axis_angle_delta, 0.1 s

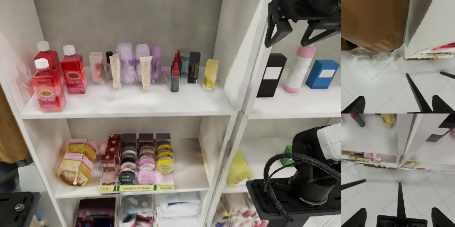R 187 -283 261, 44 5 -90, 9 -100 -1, 79. L 233 445 289, 47 -2 -88, -4 -100 0, 80. Camera -256 4 421, 79 -11 -60, -10 -99 5

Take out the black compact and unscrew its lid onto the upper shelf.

right position: 1.0 1.2 -0.9; rotation: -0.11 -0.58 -0.80 7.0; gripper: 7.4
left position: -1.0 -1.9 0.2; rotation: -0.04 -0.79 -0.62 5.8; gripper: 8.0
